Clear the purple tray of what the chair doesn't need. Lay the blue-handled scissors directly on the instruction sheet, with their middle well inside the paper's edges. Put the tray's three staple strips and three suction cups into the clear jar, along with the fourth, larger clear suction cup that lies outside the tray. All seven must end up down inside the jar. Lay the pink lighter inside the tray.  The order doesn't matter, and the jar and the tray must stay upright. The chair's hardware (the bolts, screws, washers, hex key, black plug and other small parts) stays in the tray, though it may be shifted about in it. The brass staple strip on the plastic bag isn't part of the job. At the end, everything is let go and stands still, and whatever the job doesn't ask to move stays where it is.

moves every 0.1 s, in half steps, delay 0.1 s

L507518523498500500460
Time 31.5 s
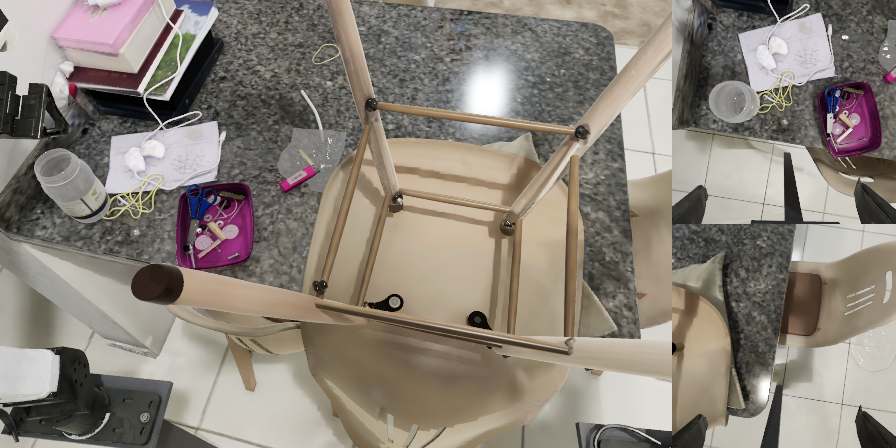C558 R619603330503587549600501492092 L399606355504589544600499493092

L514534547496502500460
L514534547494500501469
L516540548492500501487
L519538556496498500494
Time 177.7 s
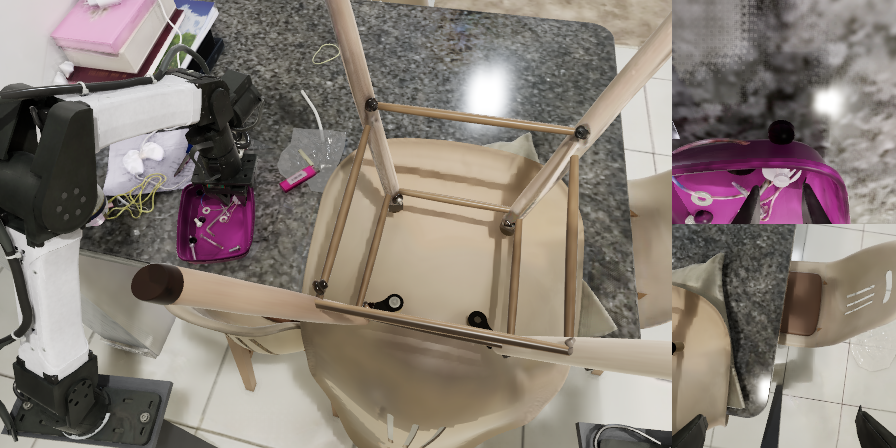C558 R619603330503587549600501492092 L446677374499600499600501500024

L498506500498484500500
L498506500498488500500
L498506500498492502500
L498506500498492502500
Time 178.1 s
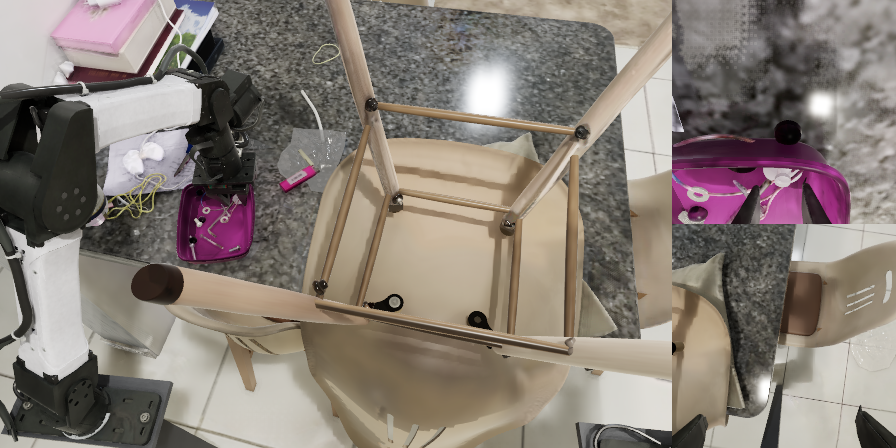C558 R619603330503587549600501492092 L446677374499600499600501504024

L498506500498494502500
L498506500
L498504502
L498504502
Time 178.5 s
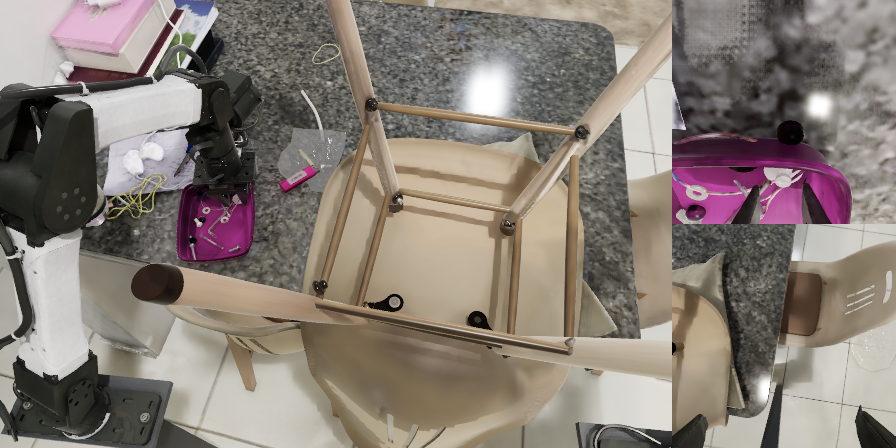C558 R619603330503587549600501492092 L446677374499600499600501506024

L496506497
L495506491
L492506483
L489506477
L489494477
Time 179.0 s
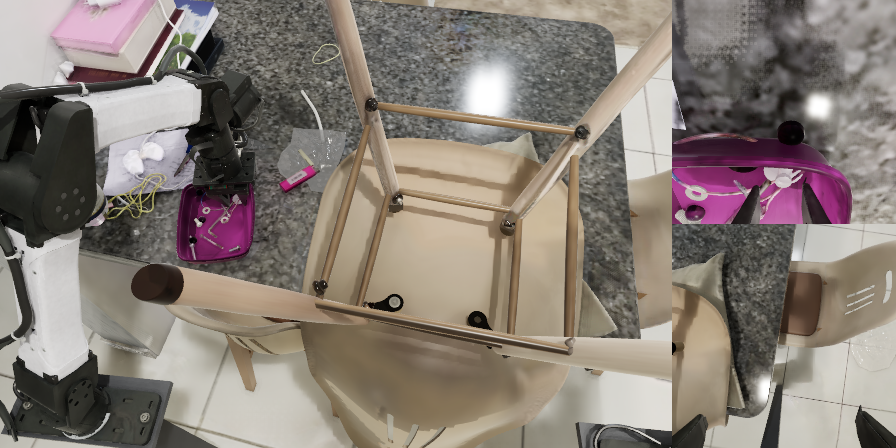C558 R619603330503587549600501492092 L446677374499600499600501507024

L489482477
L492470483506508503500
L493458489520514502500
L498452500532520500500
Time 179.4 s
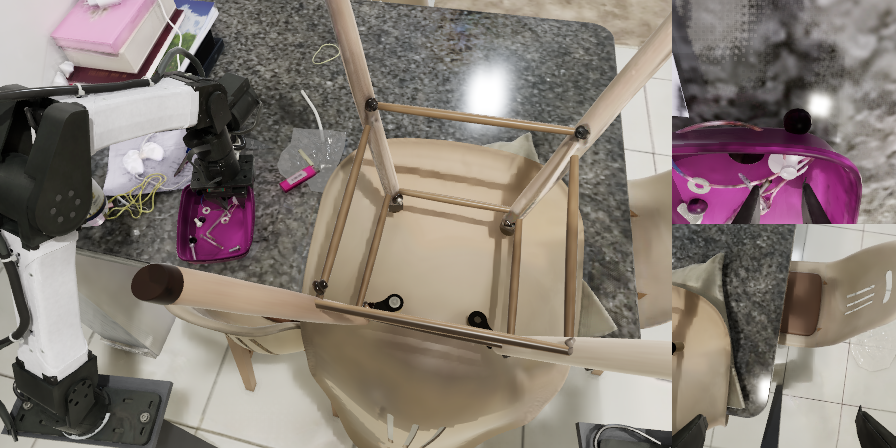C558 R619603330503587549600501492092 L446677371499600500600501506024

L502446518540524501500
L499452524533520504500
L494464521523514505500
L492476519517510506500
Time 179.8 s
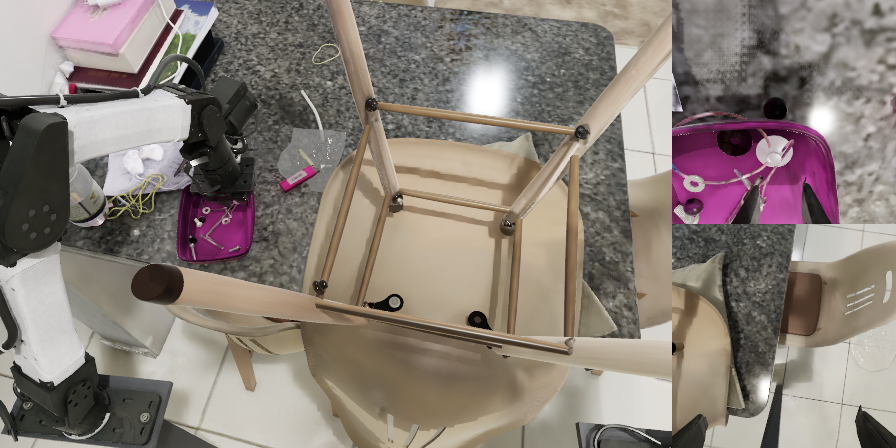C558 R619603330503587549600501492092 L448675373502599511600499499024

L494482517515508504500
L494480515513506505500
L491478511511506505500
L491478509511506505500
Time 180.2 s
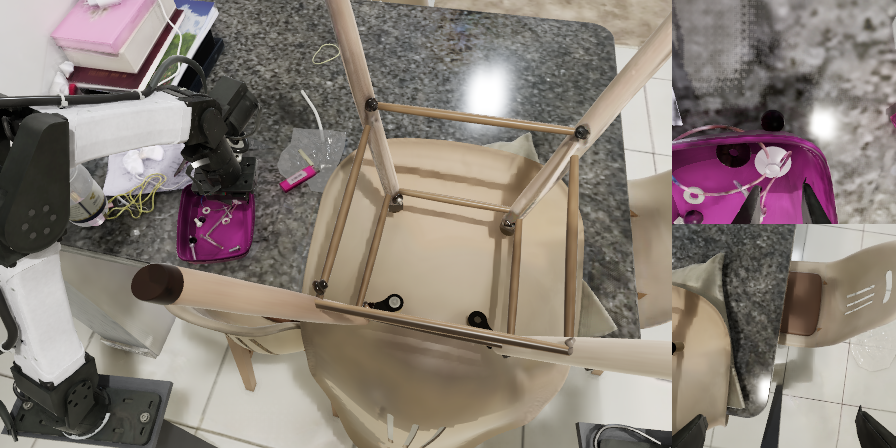C558 R619603330503587549600501492092 L448675374502599514600499497024

L493478509509506505500
L491478507509504505500
L491476509509504505500
L493476507508504503500
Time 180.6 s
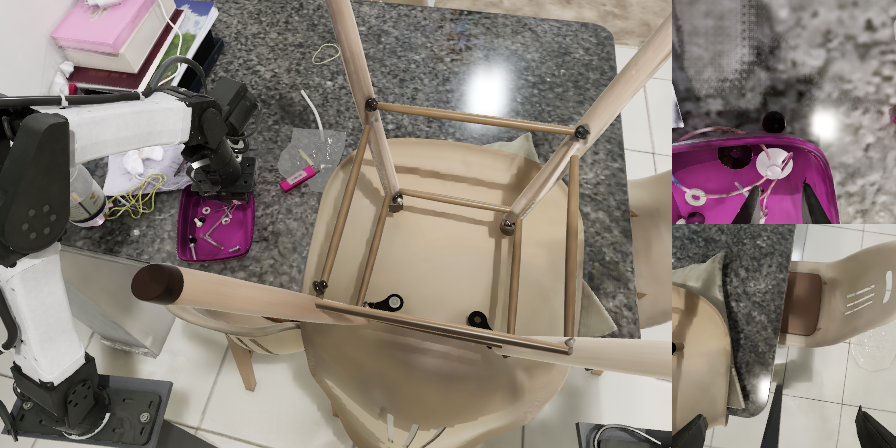C558 R619603330503587549600501492092 L447676374501599515600500496024

L497478506508502501500
L498480504506502499500
L500488502
hold
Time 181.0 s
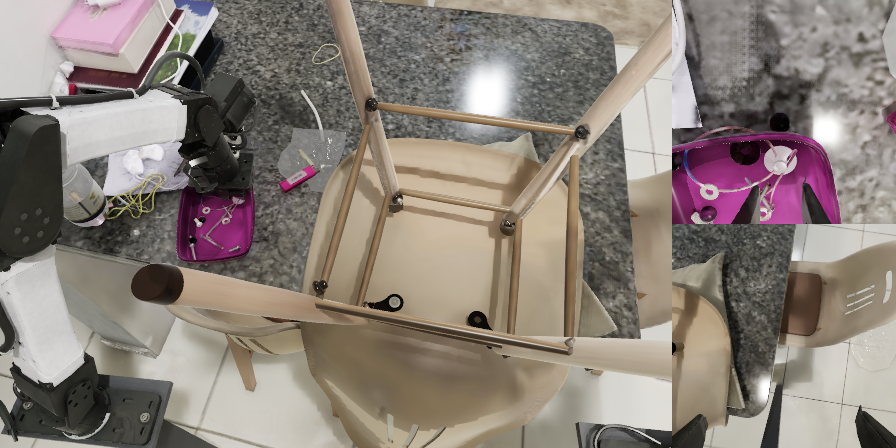C558 R619603330503587549600501492092 L447673375500598518600501495024

hold
hold
L498512500
L494518503
L493522505
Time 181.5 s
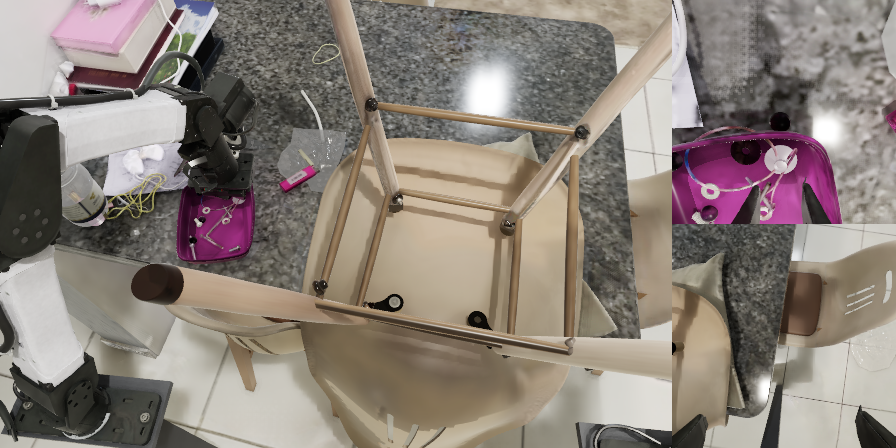C558 R619603330503587549600501492092 L447673375500598519600501494024

L493518505
L497522504
L497524506
L497530506
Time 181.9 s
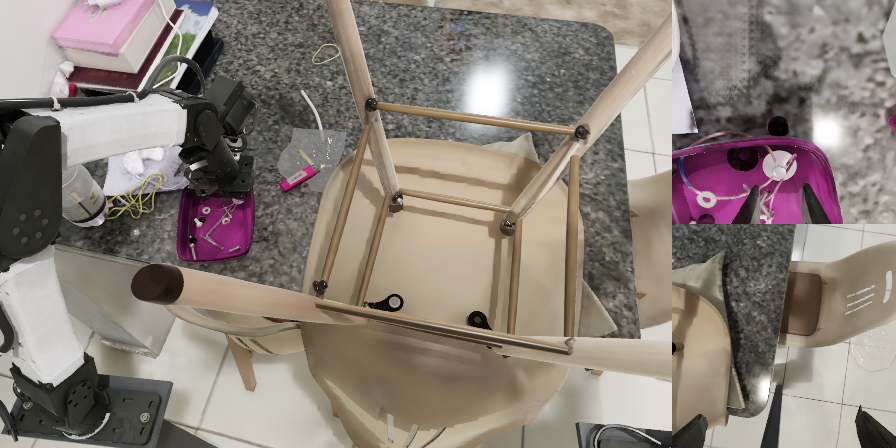C558 R619603330503587549600501492092 L447674376501598520600500493024

L497534504
L496534500494498503500
L494534499492498503500
L494534497492498503500
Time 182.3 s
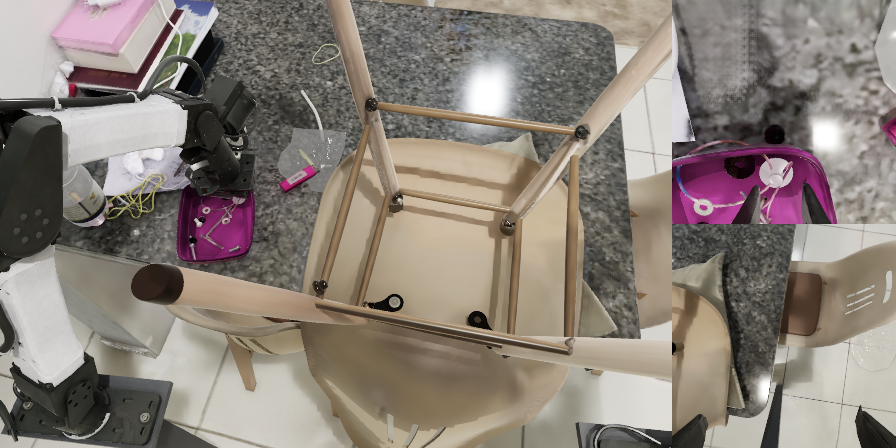C558 R619603330503587549600501492092 L448674377502598521600500493024

L492532499492498503500
L494532497492498503500
L494530499492498503500
L494524499
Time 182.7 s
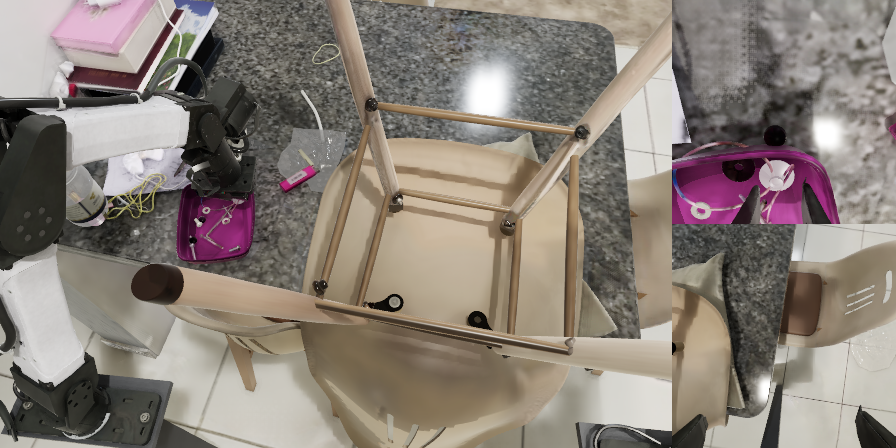C558 R619603330503587549600501492092 L447677376501598519600501493024

L496512502
L496508502
L496508502
L496508502
L498508502498498500487
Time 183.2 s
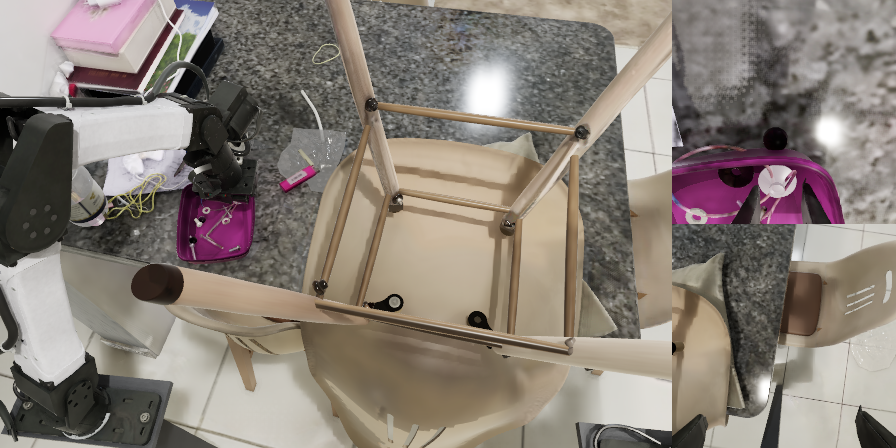C558 R619603330503587549600501492092 L447677376500598519600501493024

L498508502498498500487
L498508500498498500494
L500508498
L500508498
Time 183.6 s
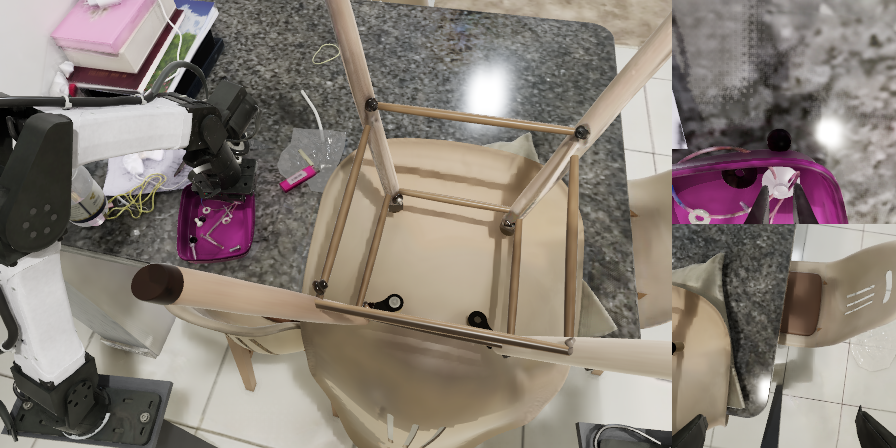C558 R619603330503587549600501492092 L447677377500598519600501494013

L500508498
L502488498504500498500
L504468500507500495500
L504444498507500495500
L503422496507500495500
L504408500502500498500
L512398513504500498500
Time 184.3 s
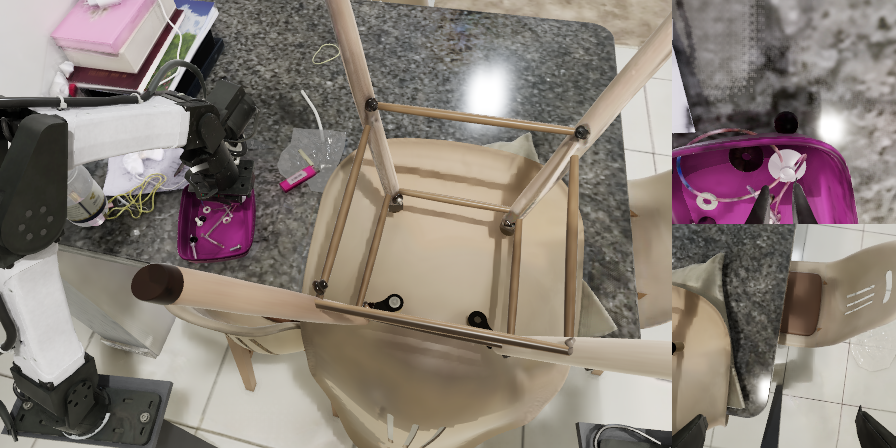C558 R619603330503587549600501492092 L445676374498599516600503494013

L517412526509500493500
L517438522511500493500
L512456513509500493500
L509460511507500493500
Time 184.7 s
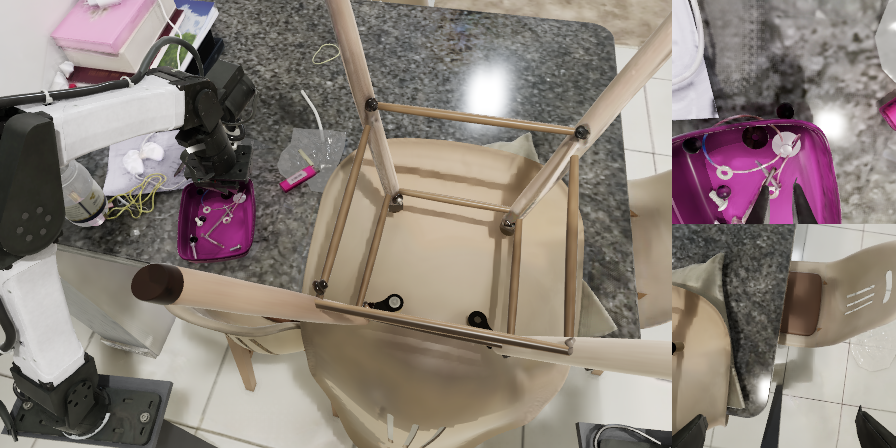C558 R619603330503587549600501492092 L446669375498599515600503494013

L509460511509500493500
L509460511509500493500
L509464509507500495500
L507468507507500495500
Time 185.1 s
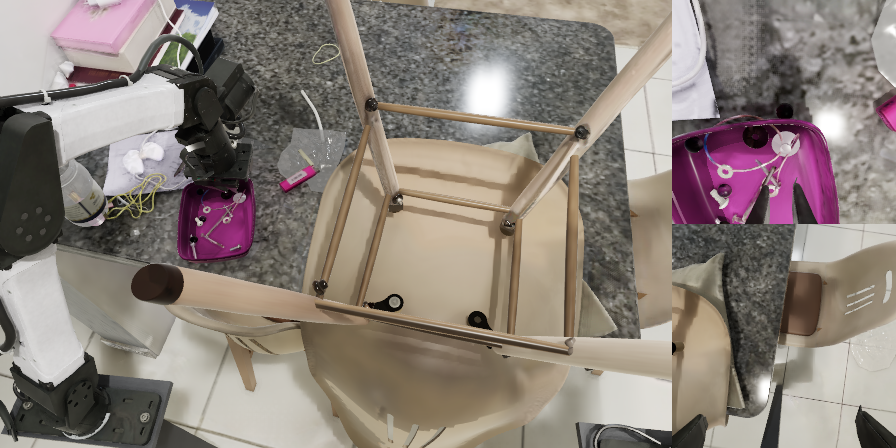C558 R619603330503587549600501492092 L446667376498599516600503494013

L505478505505500495500
L502490502
hold
hold
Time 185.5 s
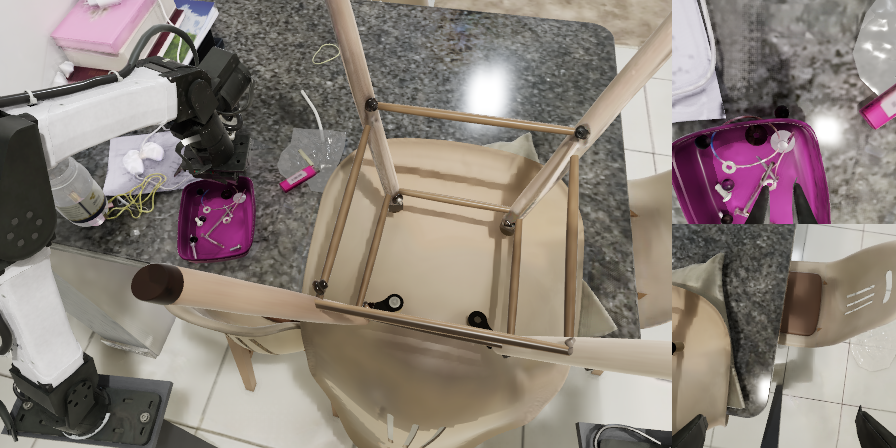C558 R619603330503587549600501492092 L447663377500598519600501494013

hold
L500514502492500501509
L499526506484500502509
L499540506482500502505
L498558502480500504500
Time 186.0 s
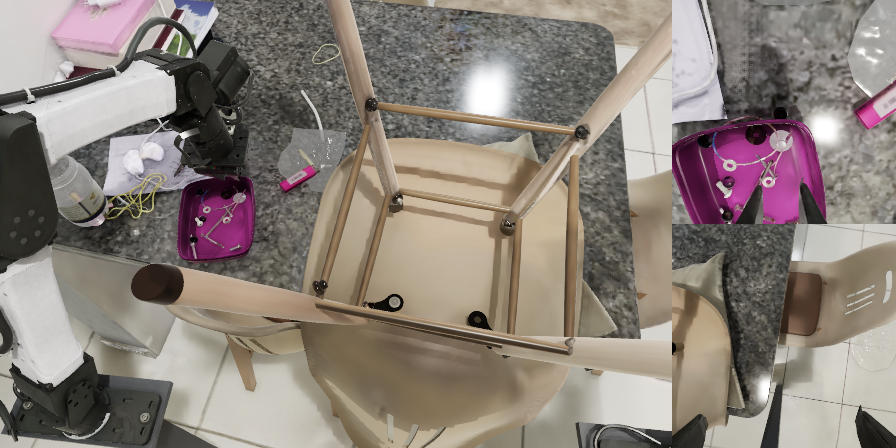C558 R619603330503587549600501492092 L447662378501598517600500494020

L497558494480502504500
L499548494486502504500
L500544496490502503500
L499544494492502503500
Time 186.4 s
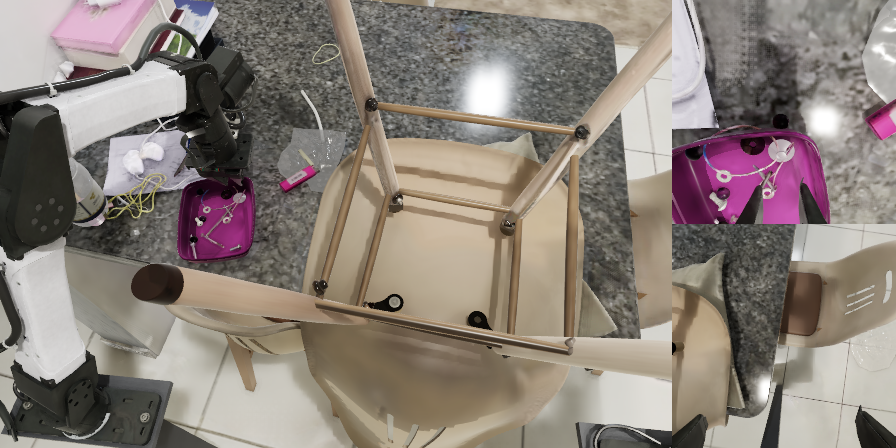C558 R619603330503587549600501492092 L447667378500599512600500495020

L497548494492502503500
L497552490490502503500
L494552485489502505500
L492550483487502506500
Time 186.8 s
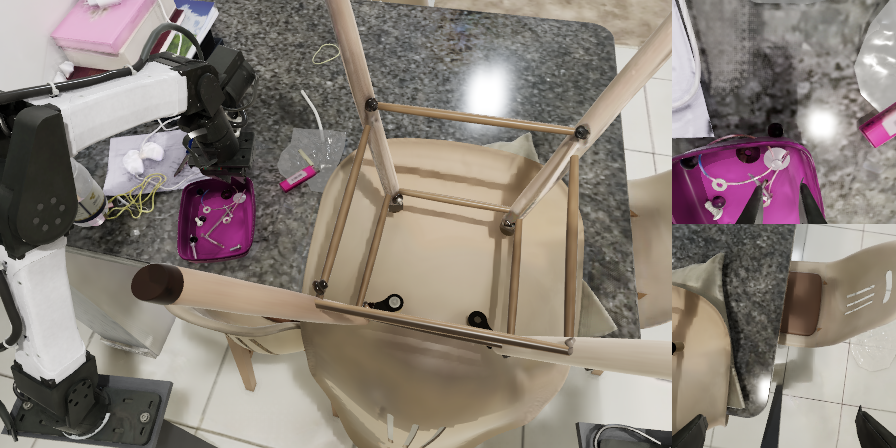C558 R619603330503587549600501492092 L448667380502599514600499495020

L490548481489502507500
L490546481489502507500
L490546481489502507500
L489546479487502508500
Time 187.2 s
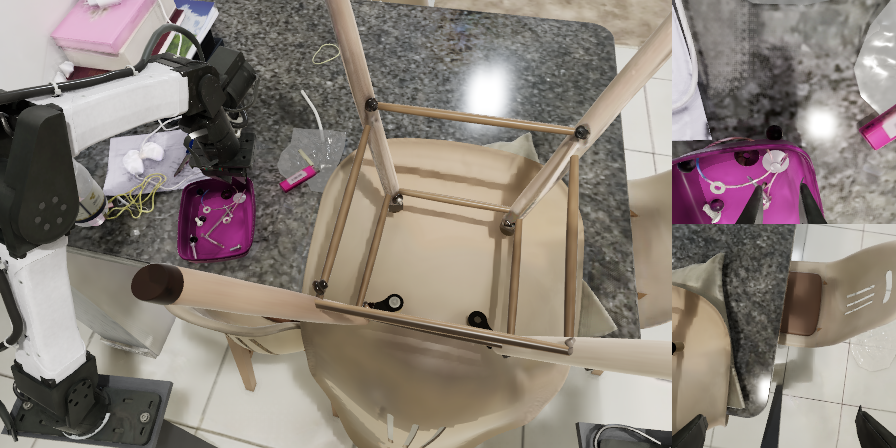C558 R619603330503587549600501492092 L448668380502599513600499495020

L490540483489502505500
L495524489492502503500
L498508496
hold
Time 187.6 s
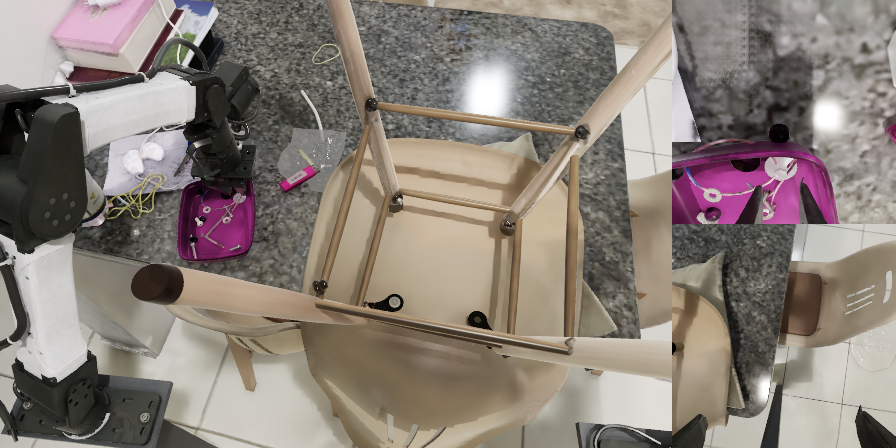C558 R619603330503587549600501492092 L447673378499600508600501494020

hold
L498510498
L498516498
L496520497
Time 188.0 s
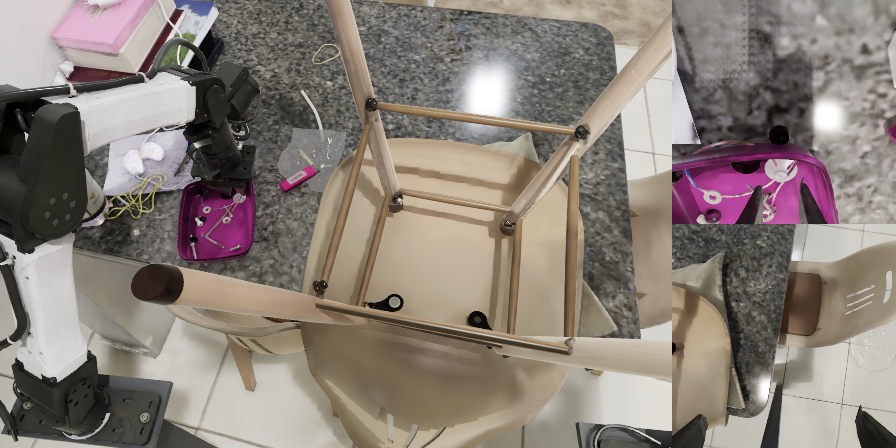C558 R619603330503587549600501492092 L447674378499600508600501494021

L498516496
L500514498
L500516500
L502518502
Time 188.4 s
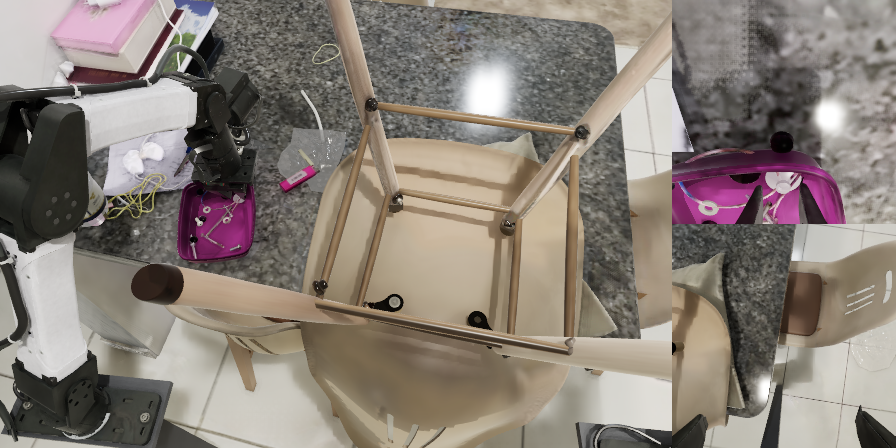C558 R619603330503587549600501492092 L447677378499600508600501494021

L500518500
L500512500
L500508500
L500508498
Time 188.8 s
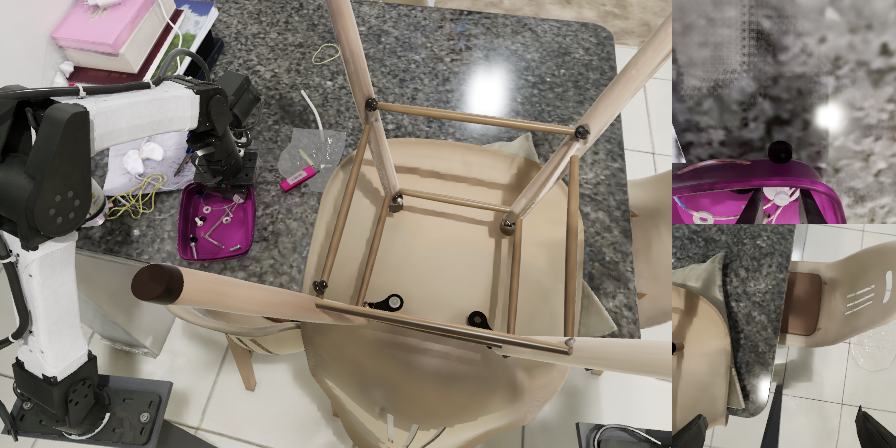C558 R619603330503587549600501492092 L447678378499600509600501494021

L500508498
L500508498
L500508498
L500508498
L500508498
L500508498
L500508498500498502490
L500508498500498502490
L498508496498498502494
L497508494498500502495
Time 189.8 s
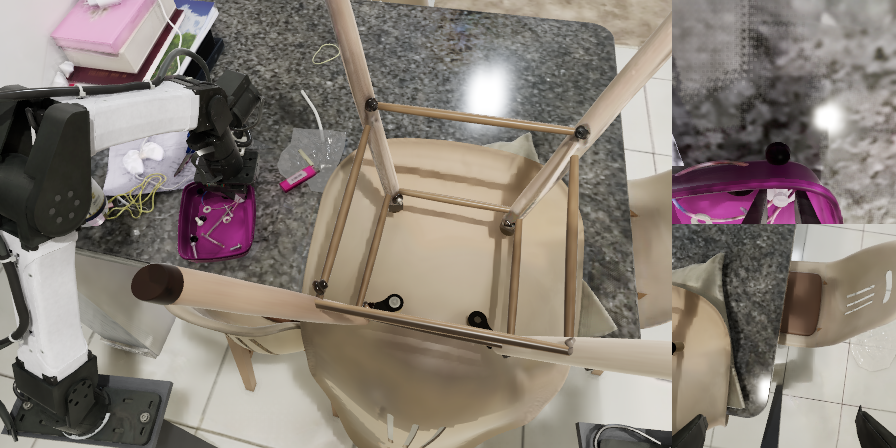C558 R619603330503587549600501492092 L447678378500600509600500494015

L497508494498500502495
L497508494498500502495
L498488496504500500505
L500468498508498497500
L500444498508498497500
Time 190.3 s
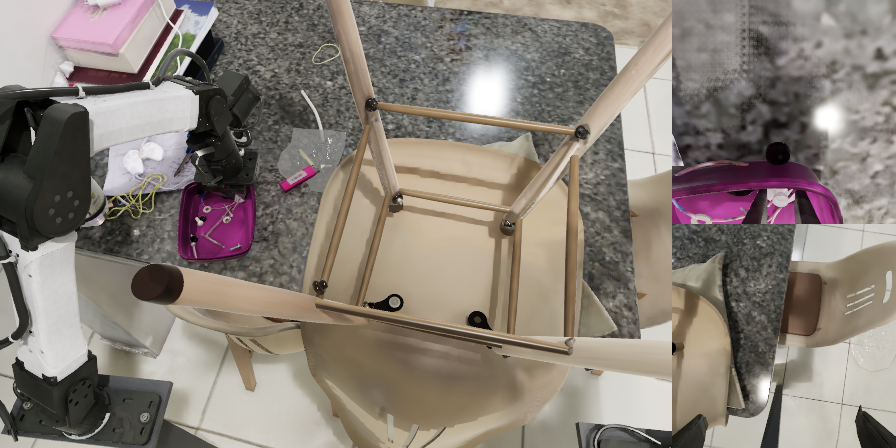C558 R619603330503587549600501492092 L447678378500600510600500494015

L500422498506498497500
L500406502504500500500
L509392521506500499500
L516400536513500494500
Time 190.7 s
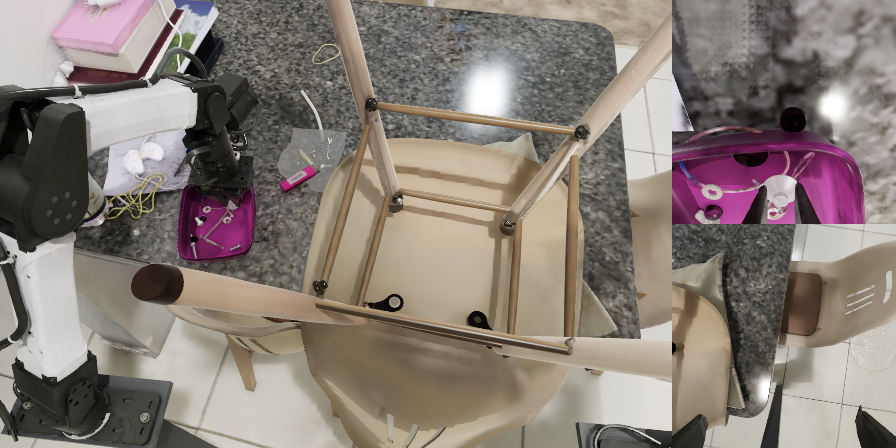C558 R619603330503587549600501492092 L445673374496600501600504493015

L516426534515500494500
L509450521513500494500
L506456517512498497500
L506456515512498497500
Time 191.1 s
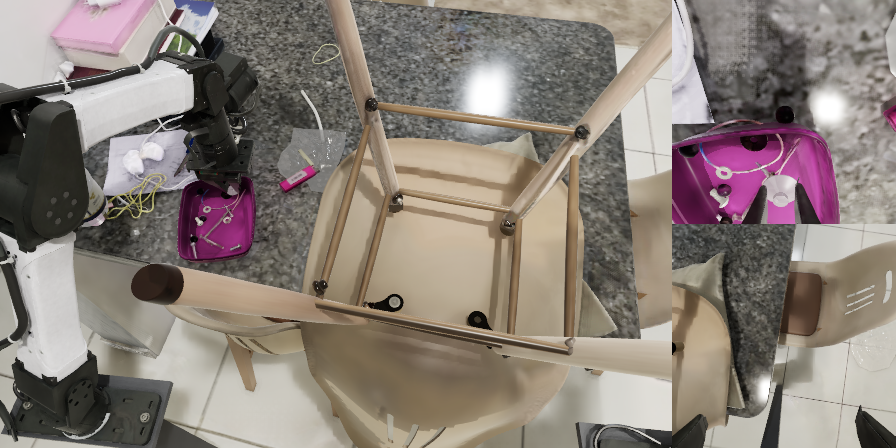C558 R619603330503587549600501492092 L446669376497600504600503494015

L506456515512498497500
L506460515510500497500
L505464511510500497500
L505472507508500497500
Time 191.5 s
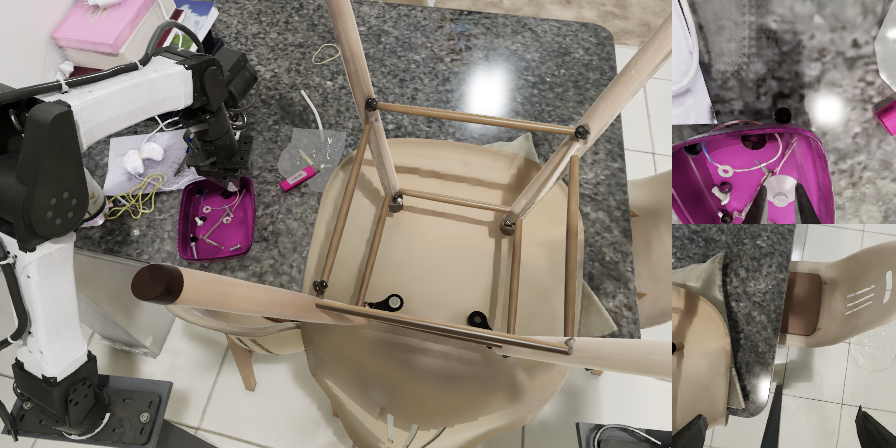C558 R619603330503587549600501492092 L447667377498600505600502494015

L502480504
L502490502
hold
hold
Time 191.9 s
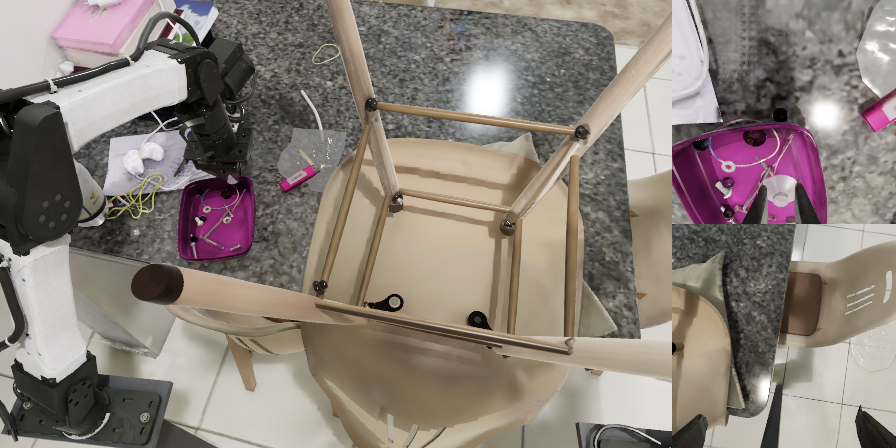C558 R619603330503587549600501492092 L447664378500600508600501494015

hold
L473484497502504500500
L445466494502510500500
L410446491504516500500
L389442481502524500500
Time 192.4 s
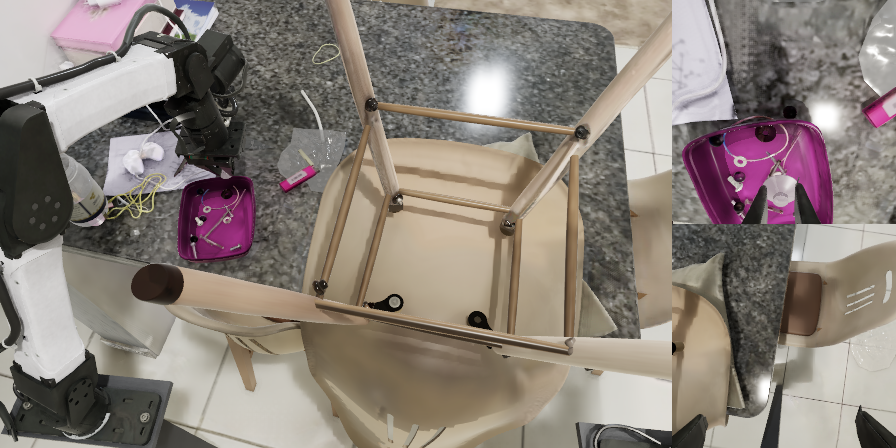C558 R619603330503587549600501492092 L443659379501599511600500493015

L384448476498530500500
L388454475496534500500
L405468477496534500500
L419474481498532498500
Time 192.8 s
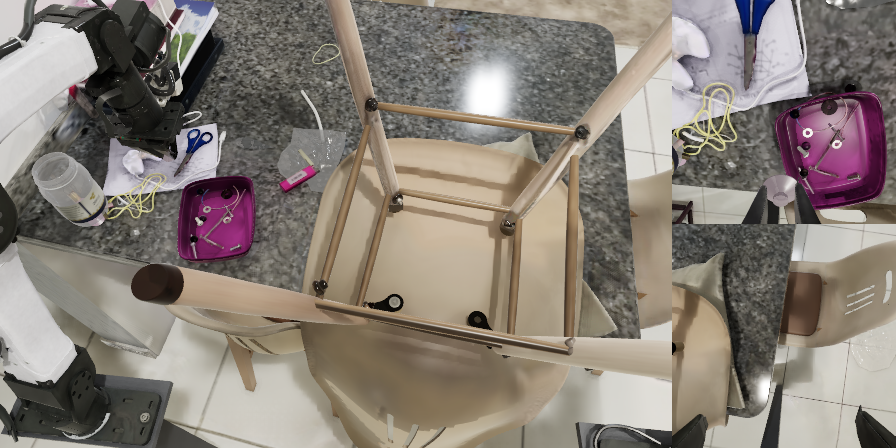C558 R619603330503587549600501492092 L420645377501599514599502485015

L430476484500532496500
L458486489498526496500
L457488491500526496500
L449486494502526496500
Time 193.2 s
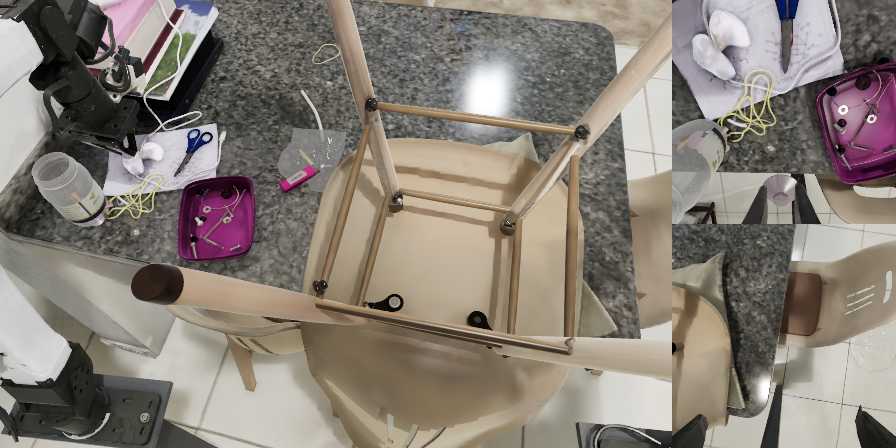C558 R619603330503587549600501492092 L411641375502599513597501476015

L429478494503524496500
L451482498503520496500
L454488500505524493500
L445494496503526494500
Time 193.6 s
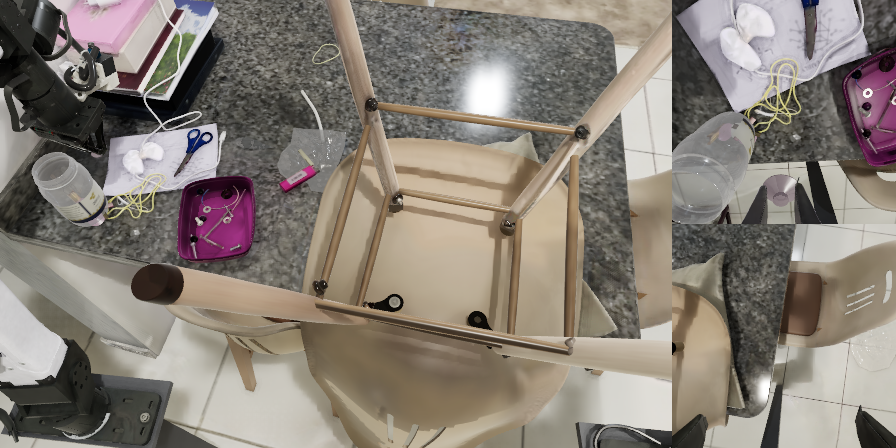C558 R619603330503587549600501492092 L400638374503599514595501469015

L431494494503526494500
L451496498503522496500
L464502500505524493500
L468508500503522494500
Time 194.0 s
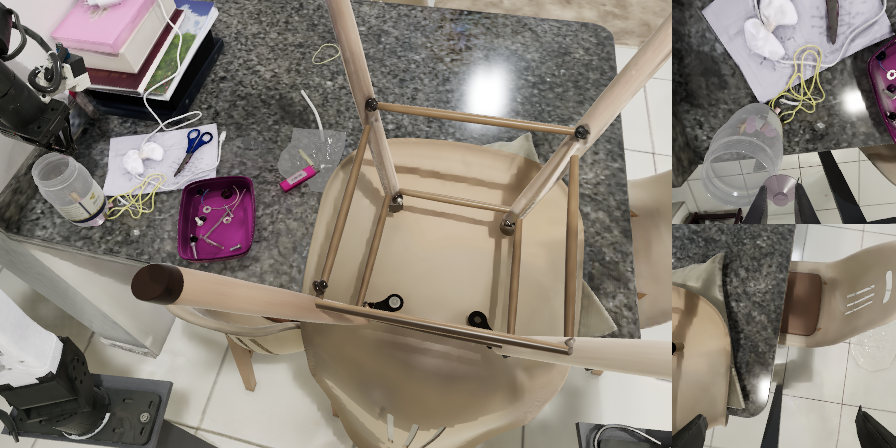C558 R619603330503587549600501492092 L389637373505599515593501463015

L464510500503520494500
L470512502501518494500
L478512503501516494500
L489520505501514494500
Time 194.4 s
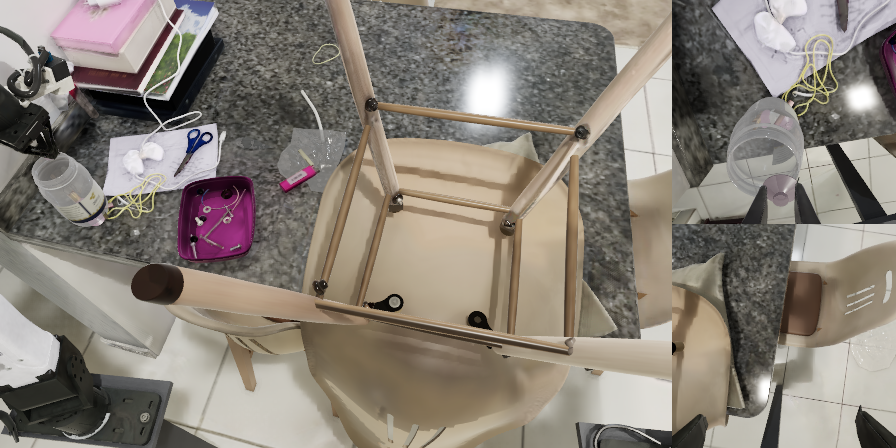C558 R619603330503587549600501492092 L383636371506598516590502457015

L495528505499510492500
L499534506499508492500
L500540502497506492500
L502546498493506493500
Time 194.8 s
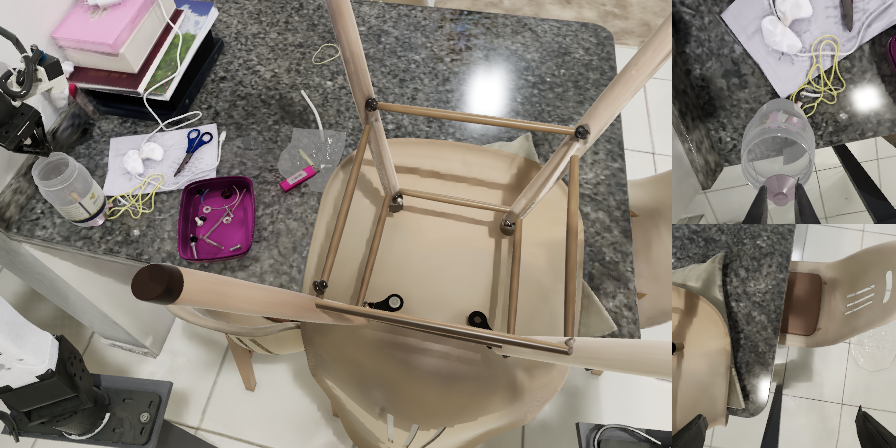C558 R619603330503587549600501492092 L381636373506598519589503454015

L503548494491504491500
L503542496493504491500
L503538494493504491500
L505536495493504491500
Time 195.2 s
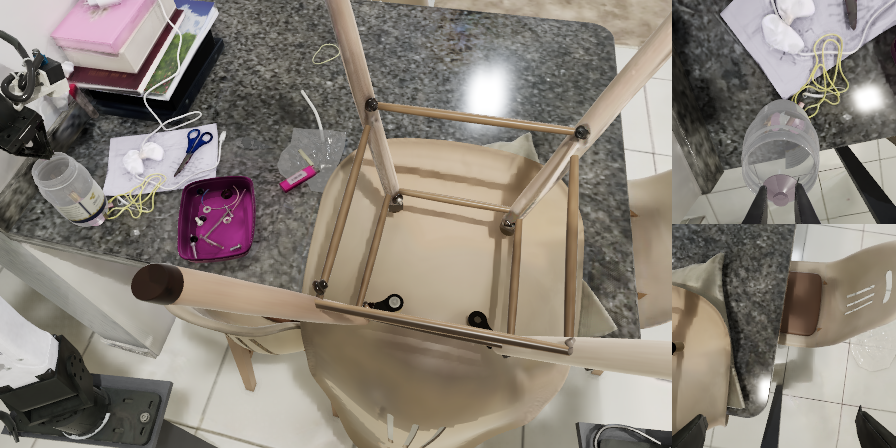C558 R619603330503587549600501492092 L380638373506598519589503454015

L507534495493504493500
L507534495493504493500
L507534495493502493500
L506528497493502493500
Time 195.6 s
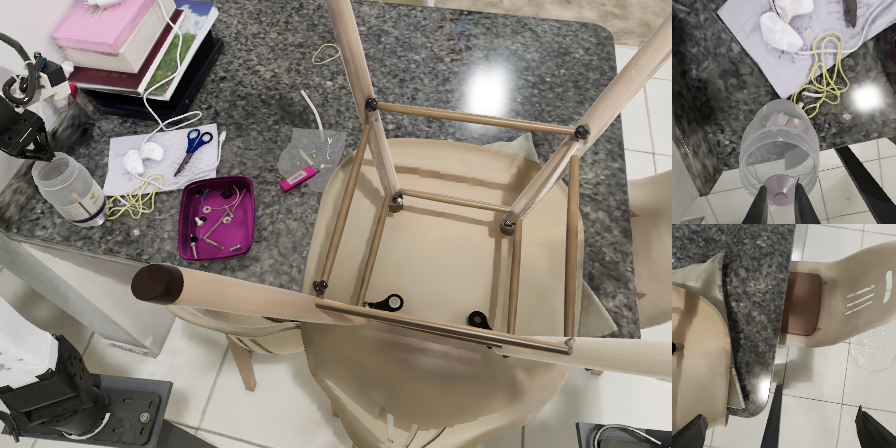C558 R619603330503587549600501492092 L380639372507598518588502453015

L504520500495502495500
L502516500
L500510500
hold
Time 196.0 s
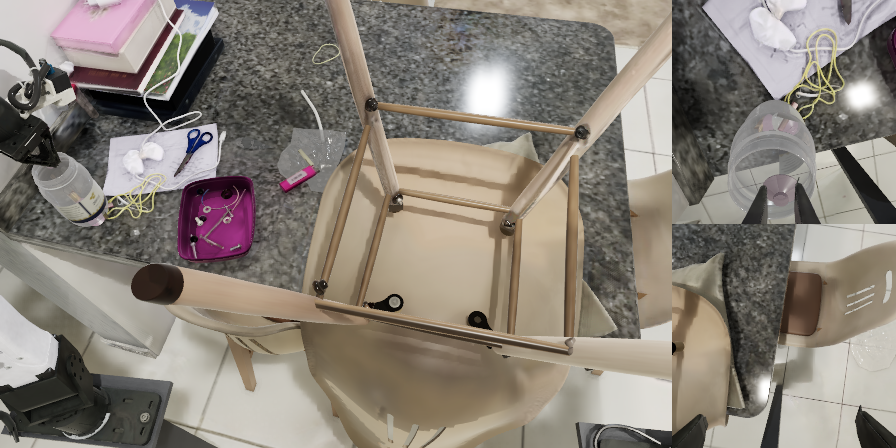C558 R619603330503587549600501492092 L381642372510598516588499452015

hold
hold
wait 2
L502510500
L502518498
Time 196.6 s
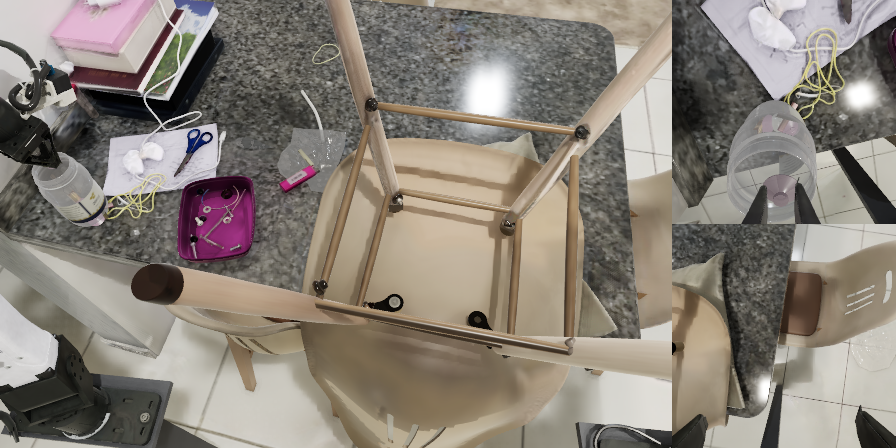C558 R619603330503587549600501492092 L381643372510598516588499452015

L503516496498500500514
L502504496500500500507
L502498500
hold
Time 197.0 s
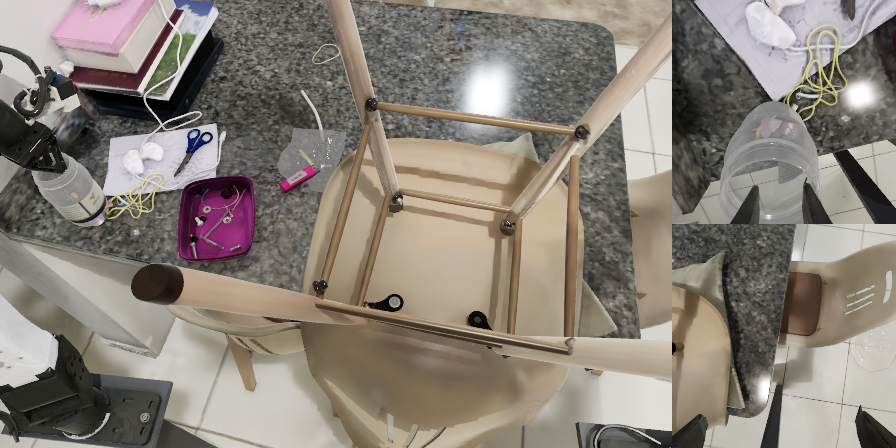C558 R619603330503587549600501492092 L381645372510598516588498452024

L502496500
L502494500
L502494500
L500476502
L500458504
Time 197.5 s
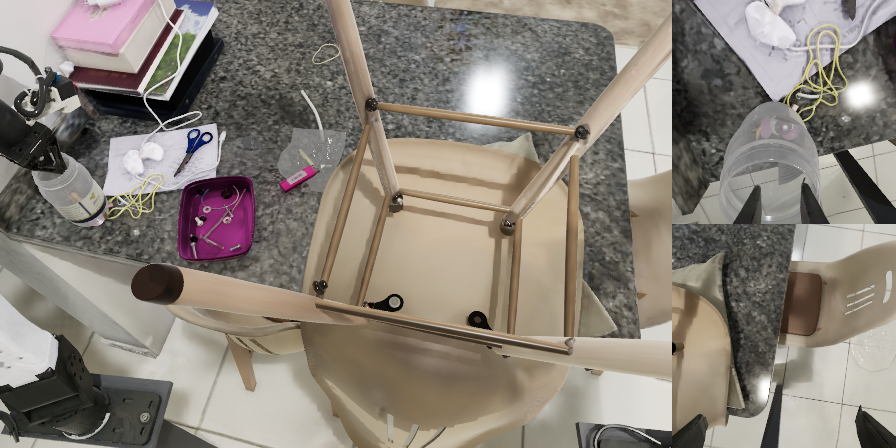C558 R619603330503587549600501492092 L381645372510598515588498452023

L529458511502504502500
L555464524508510501500
L563478519504512502500
L573480518504512502518
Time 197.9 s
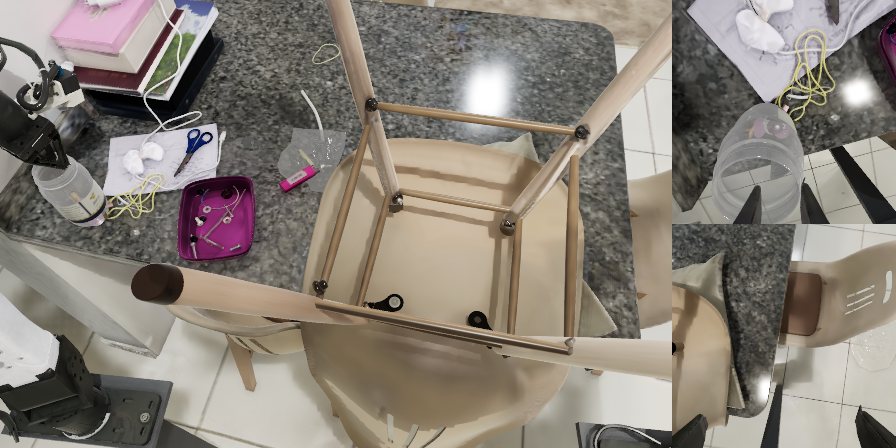C558 R619603330503587549600501492092 L385642372511598514586497449023

L579478517506512499518
L586478516506512499509
L566478514506508501500
L566482514506508501500
